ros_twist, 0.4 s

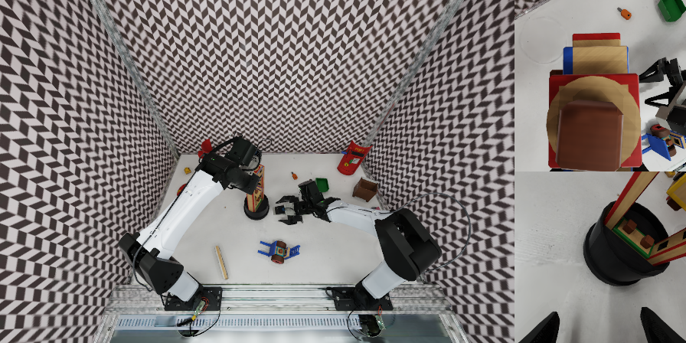R 315 -29 66, 20 71 -67, 92 11 38, 76. L 333 98 262, 41 -26 -87, -50 -86 1, 32. Camera -44 66 797, 63 1 -78, 0 -100 -1

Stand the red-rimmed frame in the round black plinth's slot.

right_twist: {linear: {x: 0.000, y: 0.000, z: 0.000}, angular: {x: 0.00, y: 0.00, z: 0.00}}
right_gripper: {position: 0.076}
left_twist: {linear: {x: 0.001, y: -0.001, z: 0.000}, angular: {x: 0.00, y: 0.00, z: 0.00}}
left_gripper: {position: 0.000}
